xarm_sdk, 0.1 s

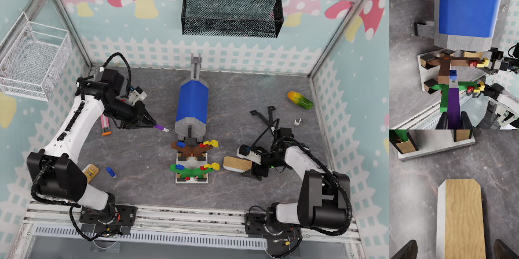R 212 -205 50, 9 64 -76, 98 -18 -3, 77. L 270 151 231, 4 -70 -71, 4 -71 70, 12. Camera -145 -12 944, 49 2 -87, 6 -100 1
right.set_servo_cartesian([212.1, -204.7, 49.5, -177.9, -40.2, 78.5])
right.set_gripper_position(708)
left.set_servo_cartesian([270.1, 151.4, 230.8, 135.3, -0.2, 3.4])
left.set_gripper_position(112)

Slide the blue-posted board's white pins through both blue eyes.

right.set_servo_cartesian([217.8, -204.6, 38.7, -180.5, -40.0, 80.6])
right.set_gripper_position(711)
left.set_servo_cartesian([270.1, 151.3, 230.8, 135.3, -0.2, 3.3])
left.set_gripper_position(0)
